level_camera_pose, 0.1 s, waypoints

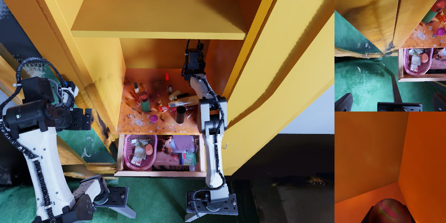R 176 737 792, 31 44 84, 94 1 -35, 29. L -297 576 336, 2 87 50, 100 -1 -3, 94. Camera 895, 1 84 54, 100 -2 0
R544684448531544584594501465029 L426644334502587550600499497094

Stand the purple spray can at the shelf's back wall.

R548692452536543583591501459018
